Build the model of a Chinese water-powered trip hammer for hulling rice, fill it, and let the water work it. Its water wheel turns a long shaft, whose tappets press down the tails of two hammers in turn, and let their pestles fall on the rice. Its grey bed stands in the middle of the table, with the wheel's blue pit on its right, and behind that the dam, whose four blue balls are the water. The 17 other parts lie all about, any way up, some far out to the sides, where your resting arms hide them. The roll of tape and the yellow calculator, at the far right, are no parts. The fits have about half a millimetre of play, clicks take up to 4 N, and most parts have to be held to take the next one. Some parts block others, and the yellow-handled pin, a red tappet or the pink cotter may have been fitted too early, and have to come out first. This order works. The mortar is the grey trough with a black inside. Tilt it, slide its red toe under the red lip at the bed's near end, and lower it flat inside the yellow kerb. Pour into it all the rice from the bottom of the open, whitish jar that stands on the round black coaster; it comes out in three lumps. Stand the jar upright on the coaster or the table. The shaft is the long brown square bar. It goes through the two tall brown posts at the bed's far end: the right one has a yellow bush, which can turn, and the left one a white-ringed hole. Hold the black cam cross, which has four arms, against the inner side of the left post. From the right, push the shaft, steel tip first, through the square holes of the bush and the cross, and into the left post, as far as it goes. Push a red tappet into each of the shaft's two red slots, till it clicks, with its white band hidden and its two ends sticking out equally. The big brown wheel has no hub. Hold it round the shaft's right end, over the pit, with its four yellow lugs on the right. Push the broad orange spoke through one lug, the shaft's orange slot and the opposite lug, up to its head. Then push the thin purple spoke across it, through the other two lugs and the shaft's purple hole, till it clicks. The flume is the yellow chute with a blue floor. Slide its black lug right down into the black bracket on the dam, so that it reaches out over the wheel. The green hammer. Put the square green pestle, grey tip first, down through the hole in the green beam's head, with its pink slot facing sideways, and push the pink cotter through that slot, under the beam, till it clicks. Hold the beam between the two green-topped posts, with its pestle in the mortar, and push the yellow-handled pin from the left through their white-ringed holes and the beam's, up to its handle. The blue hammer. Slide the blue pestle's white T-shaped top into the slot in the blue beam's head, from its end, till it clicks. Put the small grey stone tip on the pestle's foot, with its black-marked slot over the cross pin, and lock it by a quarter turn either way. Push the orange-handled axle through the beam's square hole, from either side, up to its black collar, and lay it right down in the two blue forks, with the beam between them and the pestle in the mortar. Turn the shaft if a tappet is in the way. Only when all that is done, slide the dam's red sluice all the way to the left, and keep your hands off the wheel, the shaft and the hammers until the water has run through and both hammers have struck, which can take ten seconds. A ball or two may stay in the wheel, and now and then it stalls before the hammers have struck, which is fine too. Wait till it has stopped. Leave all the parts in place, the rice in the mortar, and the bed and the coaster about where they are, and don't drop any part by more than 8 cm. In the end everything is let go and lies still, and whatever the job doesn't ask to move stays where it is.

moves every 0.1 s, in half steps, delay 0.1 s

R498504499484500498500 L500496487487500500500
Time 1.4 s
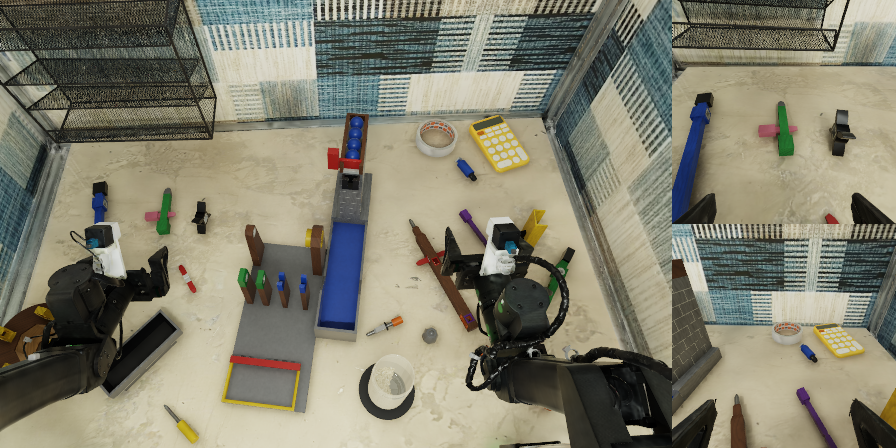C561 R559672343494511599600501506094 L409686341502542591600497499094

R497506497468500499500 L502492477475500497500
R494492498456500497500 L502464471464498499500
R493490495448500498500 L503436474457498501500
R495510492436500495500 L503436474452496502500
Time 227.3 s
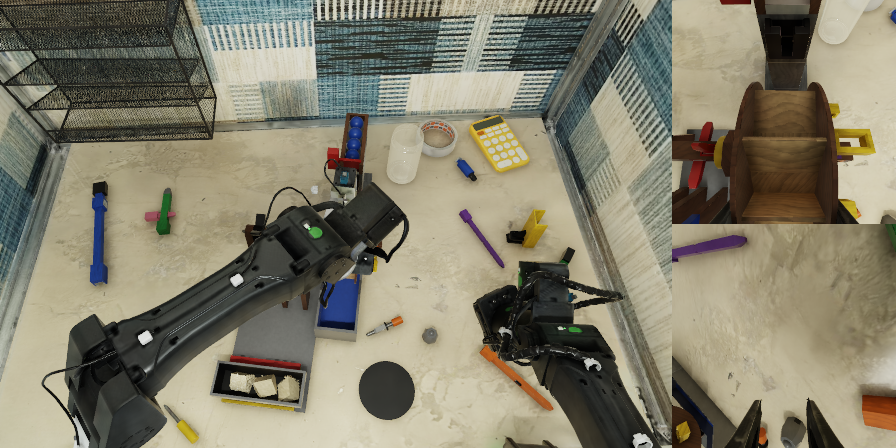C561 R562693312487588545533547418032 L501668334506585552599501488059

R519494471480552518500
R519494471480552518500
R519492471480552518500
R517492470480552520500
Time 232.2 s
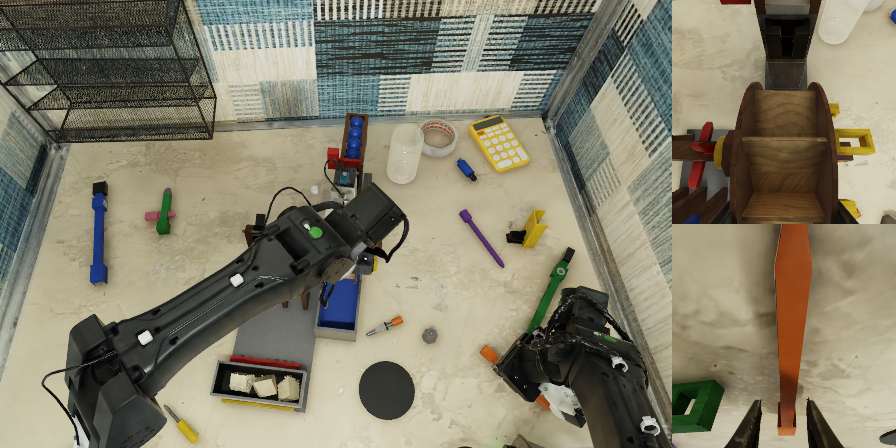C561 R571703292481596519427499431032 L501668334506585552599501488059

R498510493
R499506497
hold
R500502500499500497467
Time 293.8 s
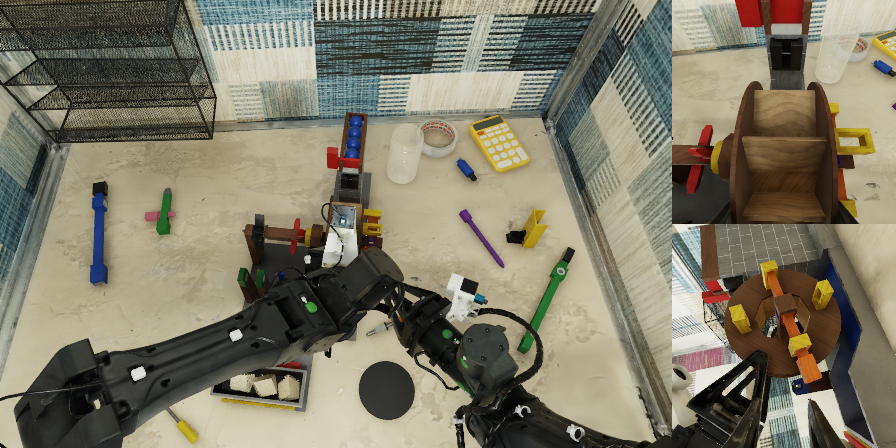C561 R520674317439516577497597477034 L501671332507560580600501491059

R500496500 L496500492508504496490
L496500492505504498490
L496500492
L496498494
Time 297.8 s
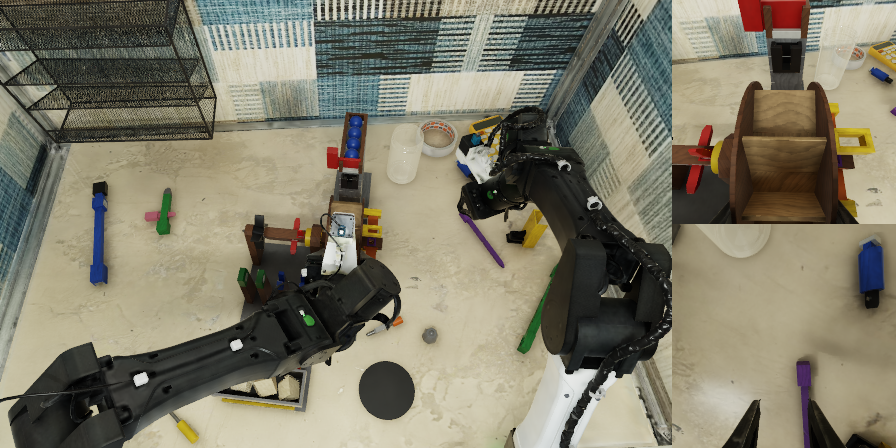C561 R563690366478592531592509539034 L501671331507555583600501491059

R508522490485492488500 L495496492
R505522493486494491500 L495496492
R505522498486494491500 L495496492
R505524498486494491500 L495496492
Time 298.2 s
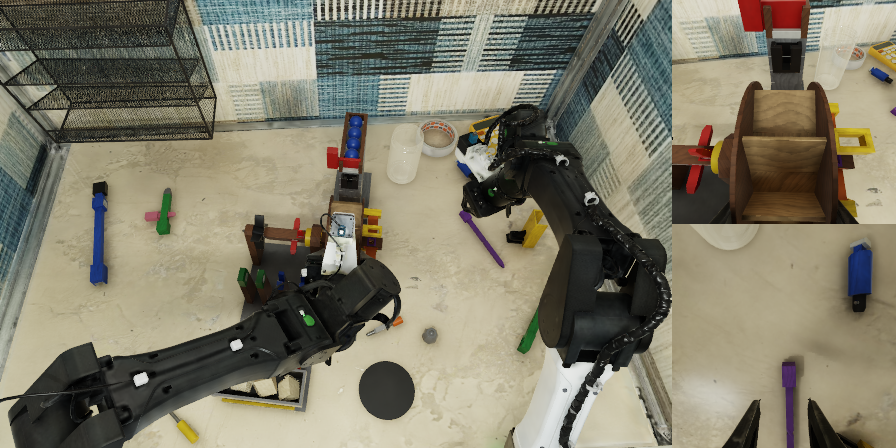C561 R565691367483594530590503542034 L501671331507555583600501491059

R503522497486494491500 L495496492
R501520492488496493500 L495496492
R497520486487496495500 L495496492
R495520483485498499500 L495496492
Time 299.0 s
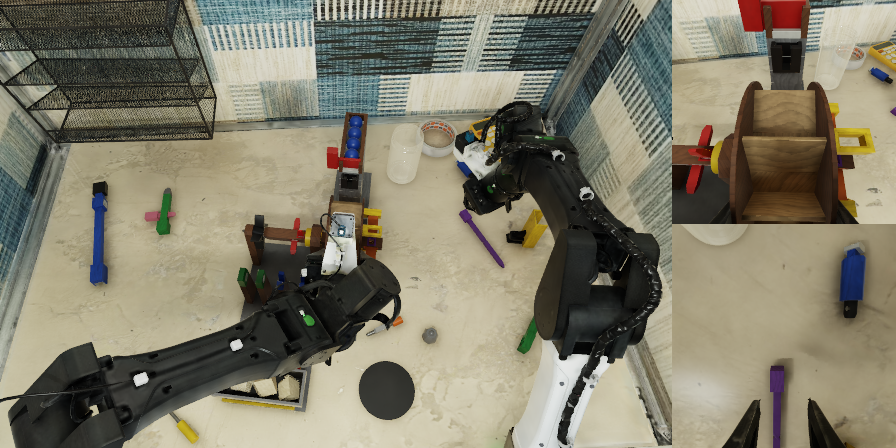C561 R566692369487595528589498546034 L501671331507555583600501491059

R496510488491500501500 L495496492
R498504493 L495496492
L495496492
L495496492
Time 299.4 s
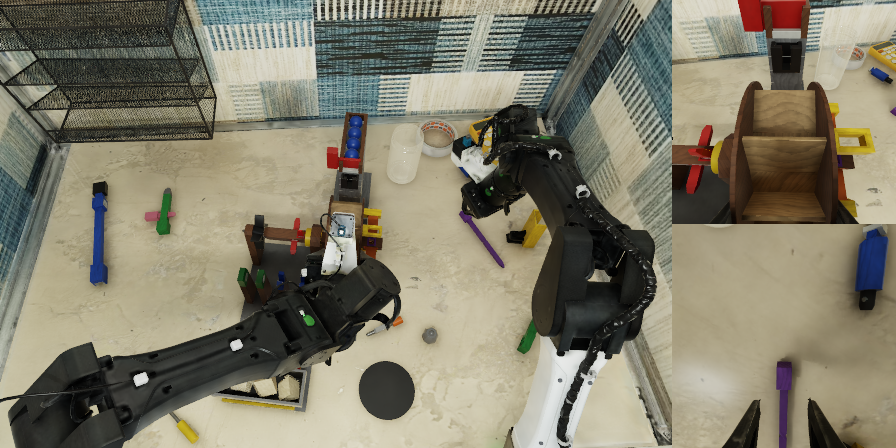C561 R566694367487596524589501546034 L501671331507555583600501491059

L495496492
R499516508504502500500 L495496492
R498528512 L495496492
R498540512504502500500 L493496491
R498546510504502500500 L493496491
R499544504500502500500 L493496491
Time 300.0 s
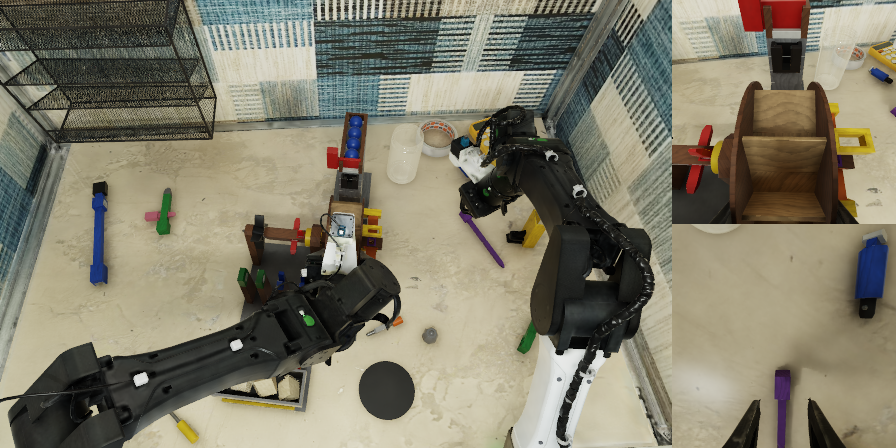C561 R565696369487596526589500546034 L501671331507555583600501491059

R500536500 L493494491
R500530500 L493494491
R500528496497502501500 L493494491
R498530493 L493494491
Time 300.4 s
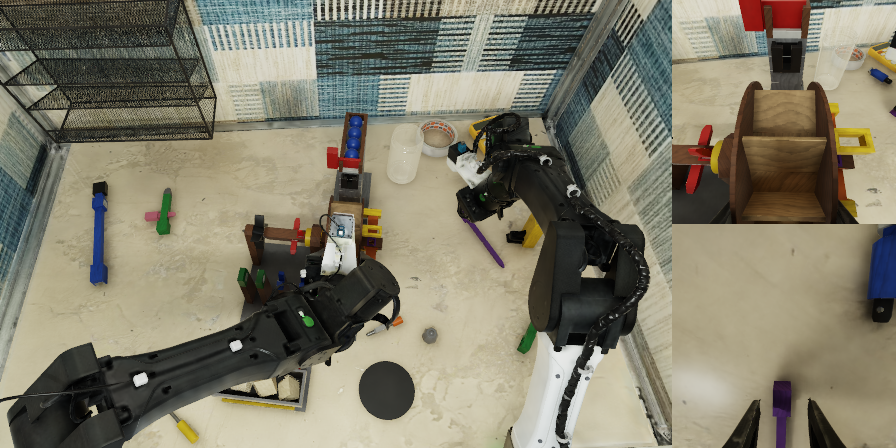C561 R565700369487596526589500546034 L501672331508555583600501490059

R498532493 L492494493
R498526493 L493494495
R498522493 L494492498
R498516495 L494492500
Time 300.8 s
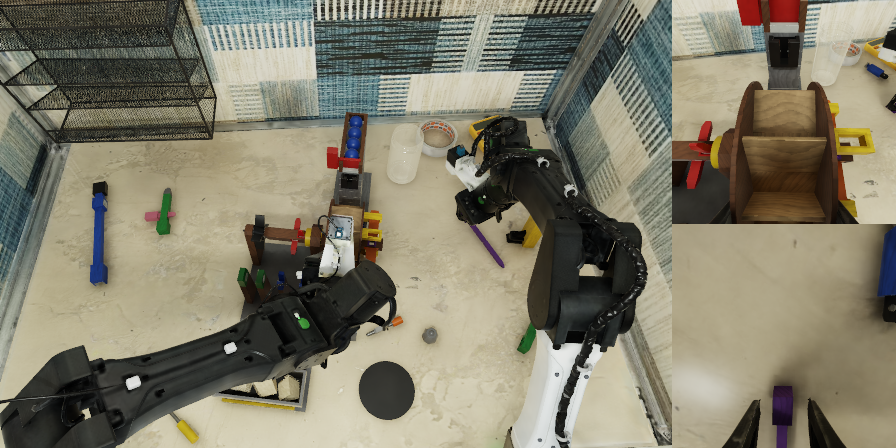C561 R565702369487596525589500547034 L501672330510557582599500488059

R498516493 L495492502
R498514493 L497494503
R498514493 L497494503
R500512496 L497494503
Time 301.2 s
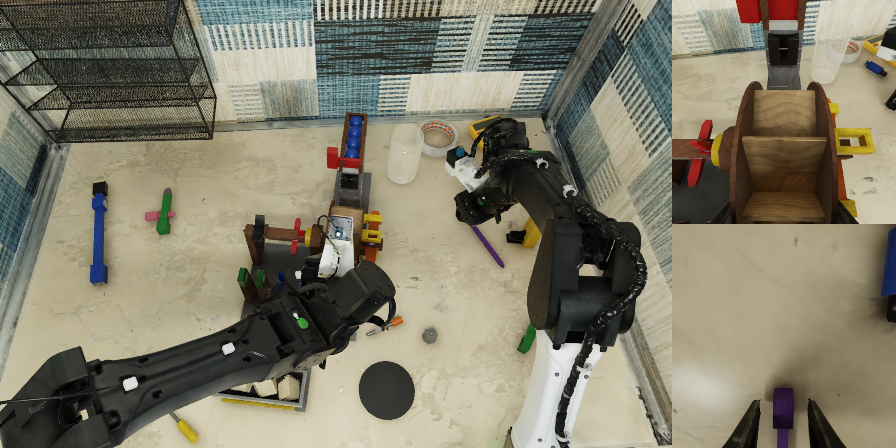C561 R565703368487596525589500546034 L501672329510557581599500487059

R500506500 L497494503
L497494503
L497494503
L497494503
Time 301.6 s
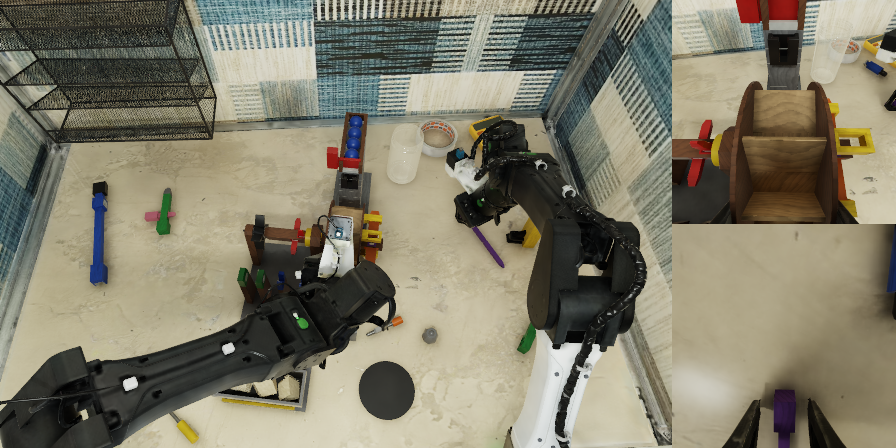C561 R565704368487596525589500546034 L501672329510557581599500487059

L497494503
L497494503
L497496503
L499496504
L499496504
L499496504
L499496504
L499496504
L499496504
L499496504
L499496504
L499496502
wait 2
R499500497498500499465
R499500497498500499465
R501500498498500499487
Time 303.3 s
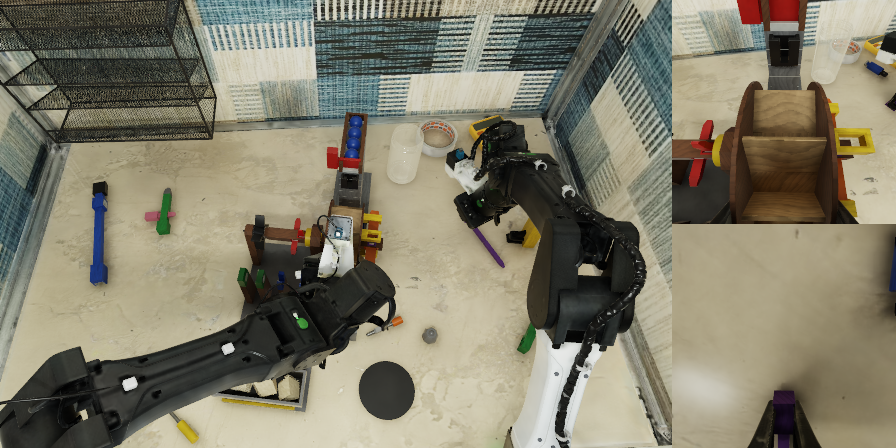C561 R565704368487596525589501546013 L501671329510557581599500488059

R500498500500500500488
R499498502500500500488
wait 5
R500468500 L500498504
R500438500500502500490 L498498506
R500438500 L498498506
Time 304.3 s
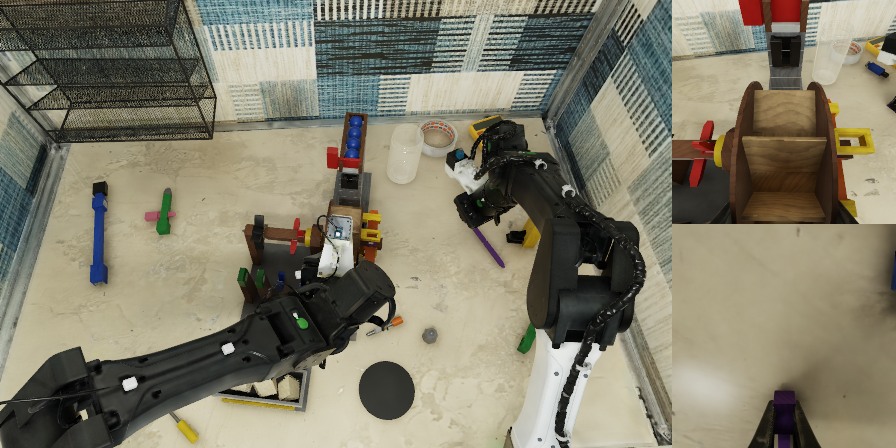C561 R565704368487596523589501546013 L500671330509557582599501488059

R498438499503520499490 L500496504
R496440494503536499490 L503496503
R494446493504548500490 L503496503
R497446497510554497490 L503496503
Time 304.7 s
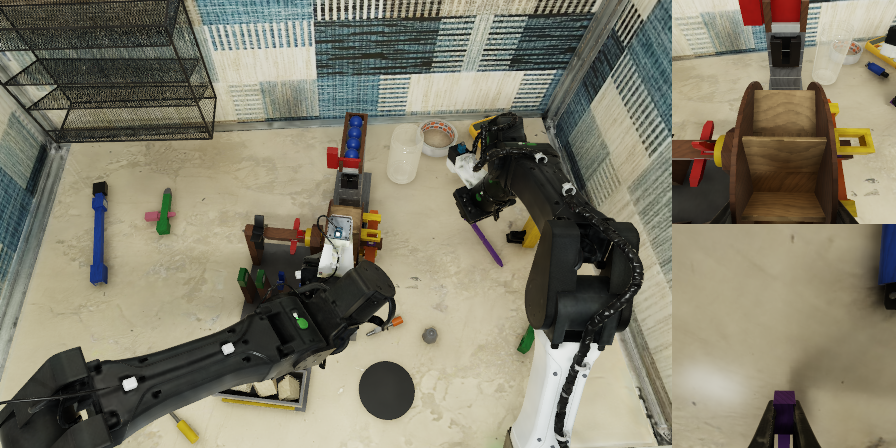C561 R564700367488597521593503538013 L500671330509557582599501488059

R501452498511558498490 L503496503
R504460495510562497490 L503496503
R503466499512562496490 L503496503
R502466501512562496490 L503496503
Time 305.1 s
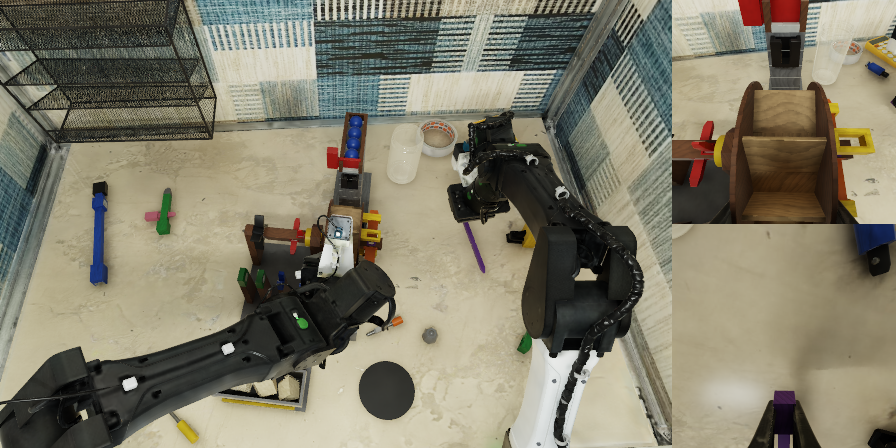C561 R562699365495597522599502513013 L500671330509557582599501488059

R502464501512562496490 L503496503
R505462504514564497490 L503496503
R506462500515564495490 L503496503
R505462498515564495490 L504498501
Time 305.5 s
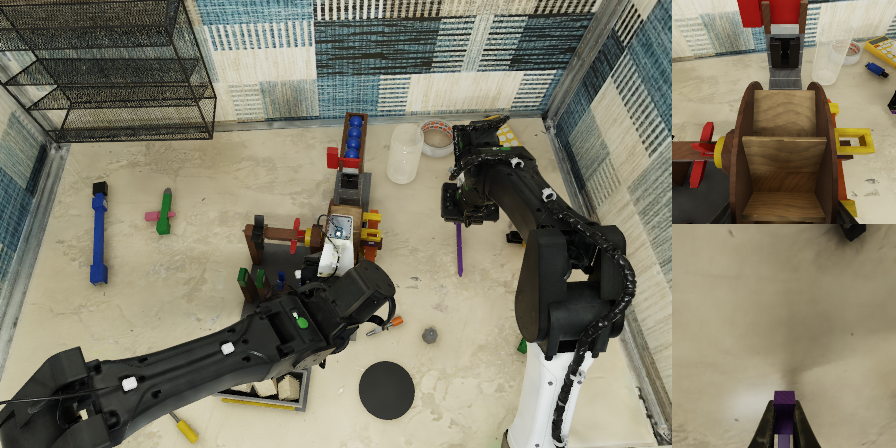C561 R560699364503598521599501485013 L500671330509557582599501488059

R505462498515562495490
R505462498512562496490
R507464494512564496490
R507464494510564495490
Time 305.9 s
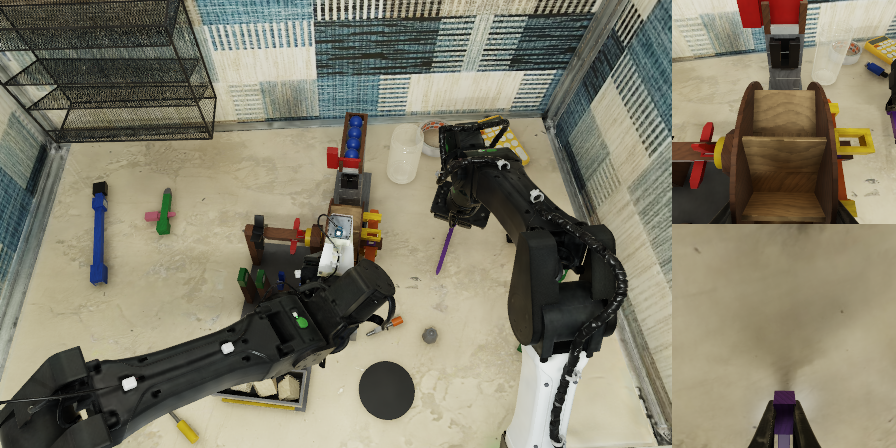C561 R558700363510597521591500458013 L500671330510557582599501488059

R505466498511564493490
R504468500511562493490
R506476496508562495490
R507488492505562493490
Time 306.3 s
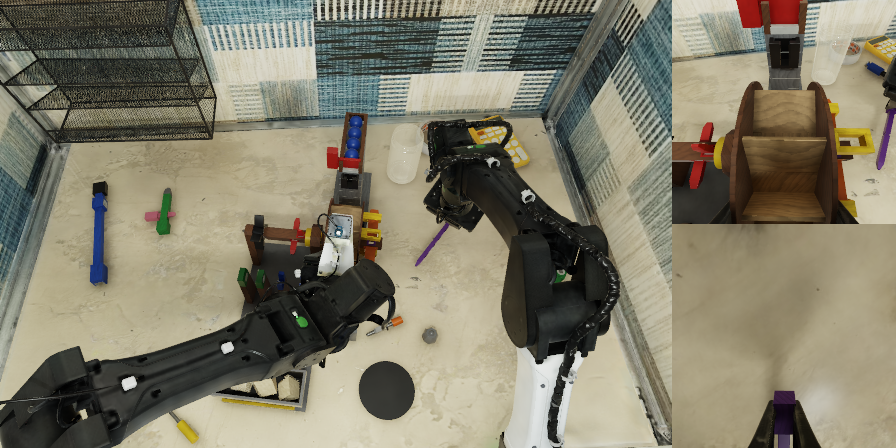C561 R556697362516597519575501434013 L500671330510557582599501487059

R509494488502562494490
R507496488502562494490
R507494486501562492490
R507492486501562492490
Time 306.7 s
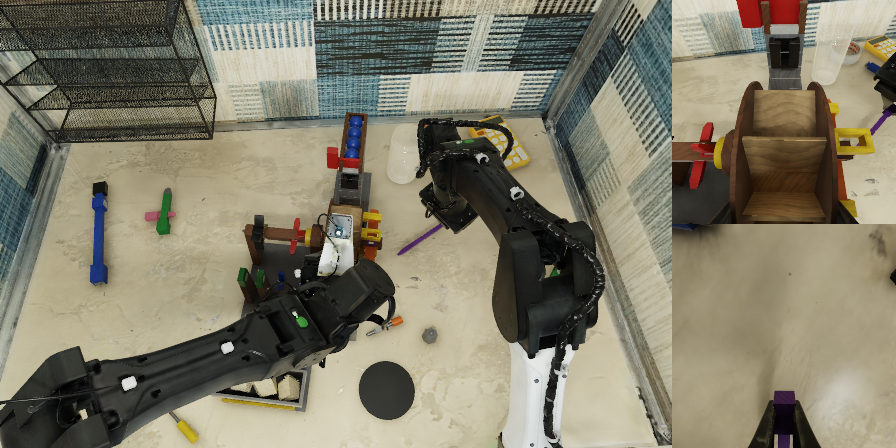C561 R555697361520597514554501416013 L500671330510557582599501487059

R508492484501562492490
R508494479501562492490
R508496479501562492490
R506498483501560492490
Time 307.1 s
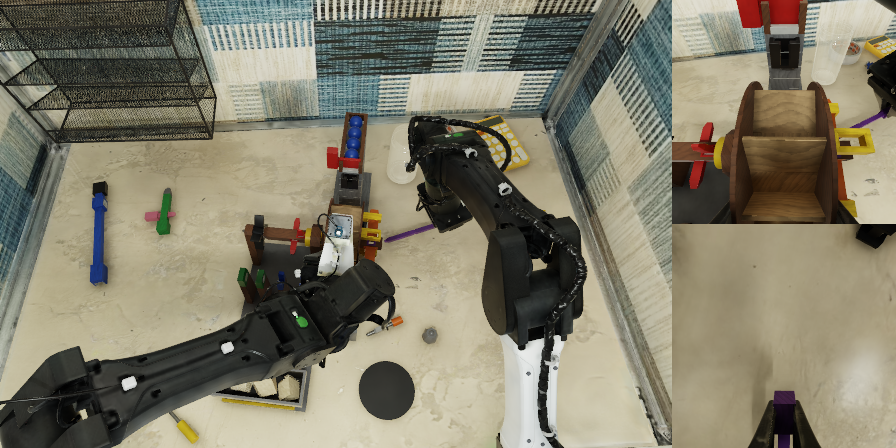C561 R553697360523597508528501404013 L500671330510557582599501487059

R509506486499544491490
R514510486499528491490
R518512487499516491490
R517510489499510491490
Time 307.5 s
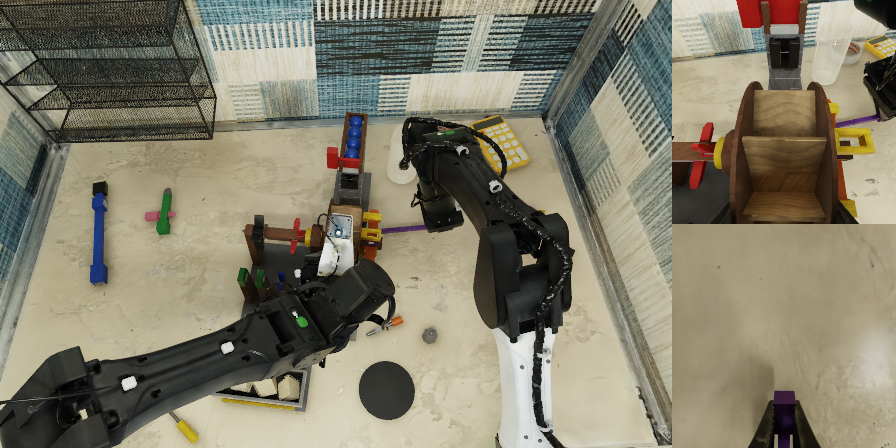C561 R552699359524597503508501400013 L500671330510557582599501487059

R517516489497506490490
R516520491497504490490
R515520493499502491490
R515514493499502491490
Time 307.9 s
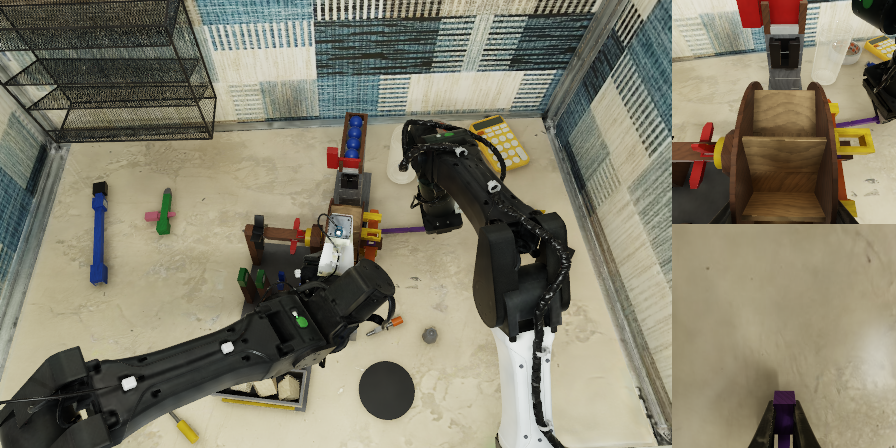C561 R552701359525597502506500400013 L500671330510557582599501487059

R515506495499502491490
R514502497501502492490
R514502497499500491490
R514500497501500492490
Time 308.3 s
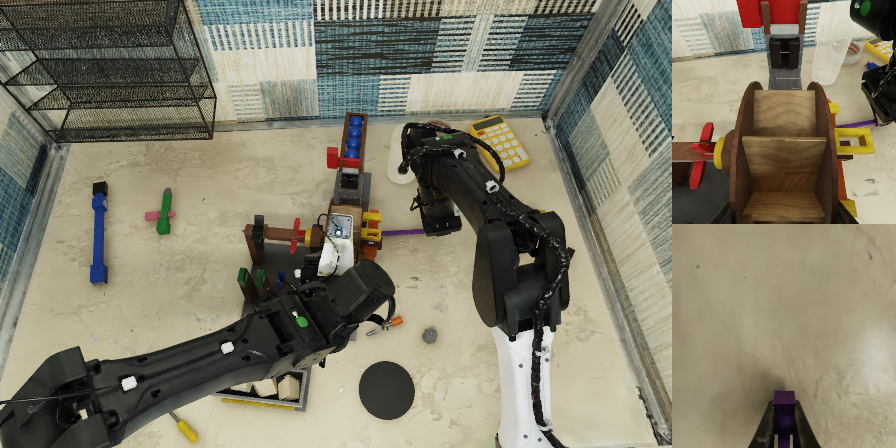C561 R552702359525597501505500400013 L500671330510557582599501487059

R512500496498500493490
R510502495
R507498498
R505498498
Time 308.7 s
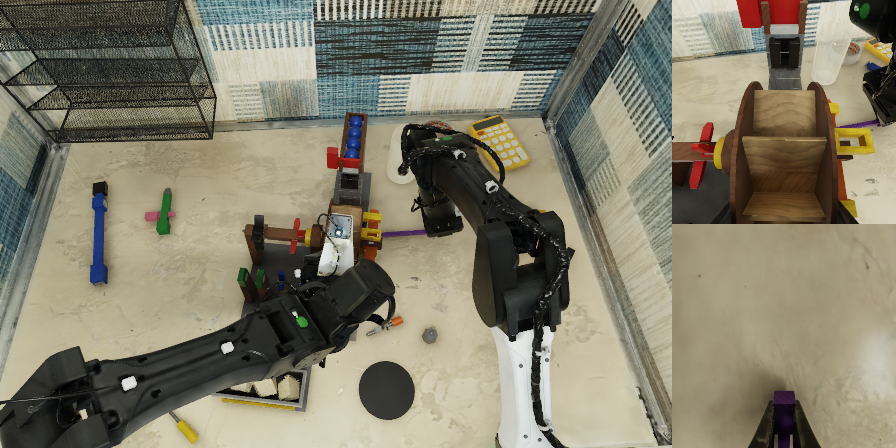C561 R554702358528596501505500400013 L500671330510557582599501487059

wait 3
R501504498
R499510502502500501490
R498514499
R498518499500500500490
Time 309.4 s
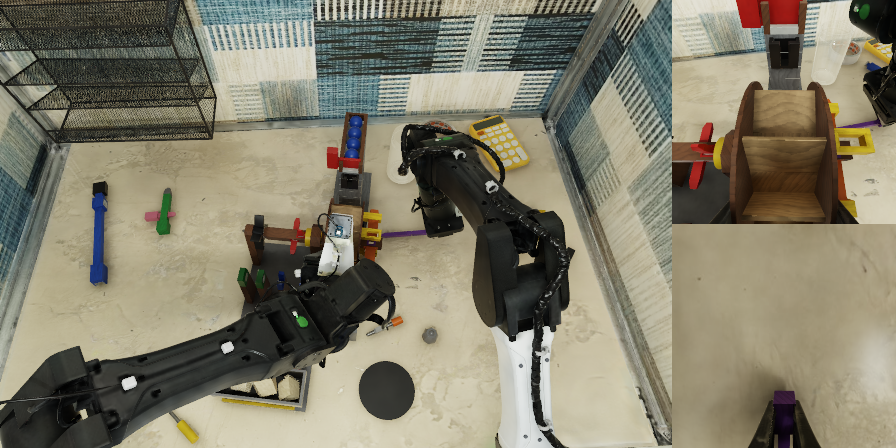C561 R554703358528596501505499400013 L501671330510557582599501487059

R499510504
R499504508
R499502508
R499502508
R498504510
R498502510
R499502508
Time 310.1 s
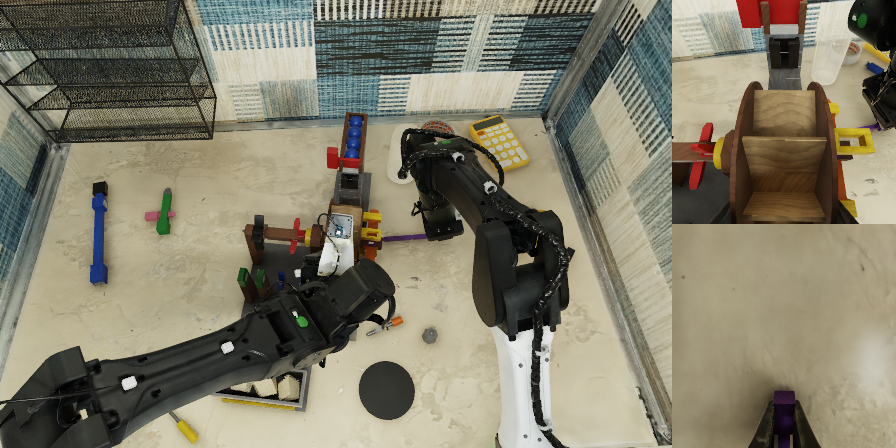C561 R554704357529596500505498400013 L501671330510557582599501487059

R499502508
R498502506
R499502504
hold
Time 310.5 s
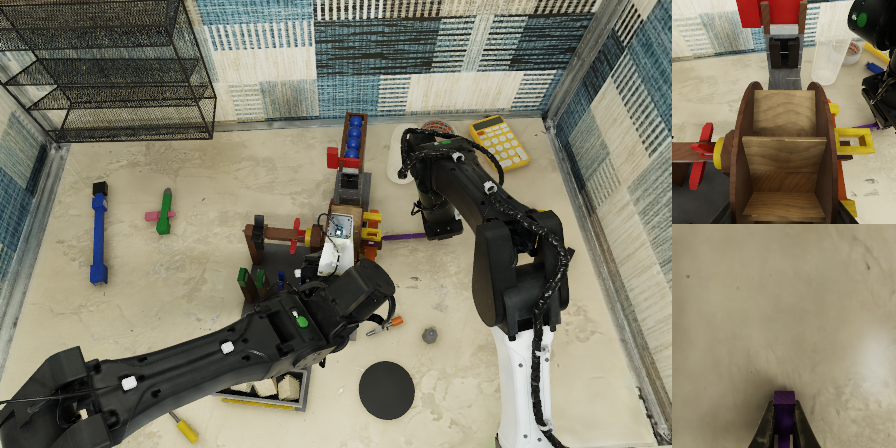C561 R554704358528596501505499400013 L501671330510557582599501487059

hold
R499502502500500500518 L499500502
R499502502500500500518 L500500504
R496486494498500499515
R494462487496500499500
R492434488497494501500
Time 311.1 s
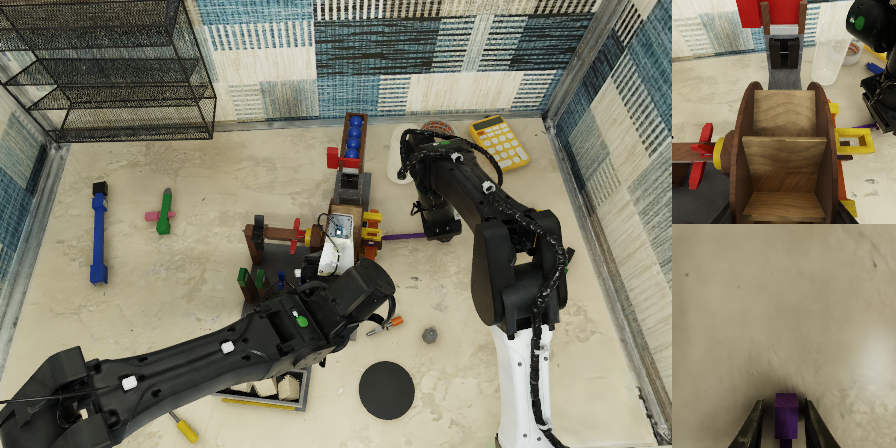C561 R554705358529596501505499400029 L501671330510557582599501487059

R490410488499488502500
R490416486499486502500
R511406476503476503505
R531396469507466505505
